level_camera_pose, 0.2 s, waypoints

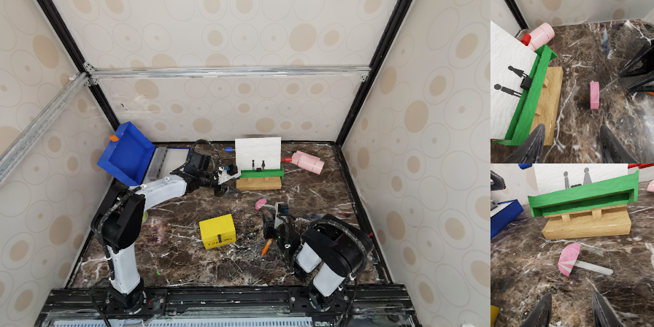R 97 828 413, -31 33 89, 94 27 23, 41. L -30 744 506, 86 48 16, 10 15 -98, 55. Camera 897, 0 77 64, 100 0 0
R524707353469533589594527523041 L493686376586548516510515402055

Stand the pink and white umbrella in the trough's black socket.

R523705356474530592592538514041 L493686376586548516510515402056
